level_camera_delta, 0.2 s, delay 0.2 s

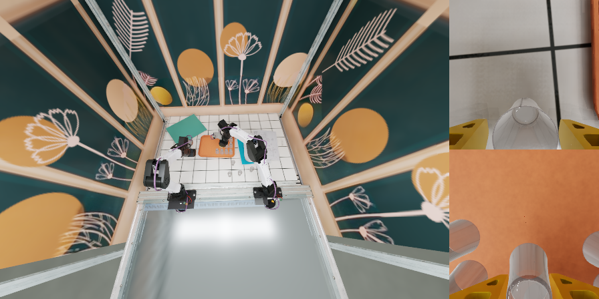R -40 886 559, -33 94 6, 23 2 97, 25. L -296 904 484, 3 90 43, 100 0 -7, 47. Camera 946, -2 87 49, 100 2 0

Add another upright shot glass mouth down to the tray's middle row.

R504504503499501500486 L501495507500500499499
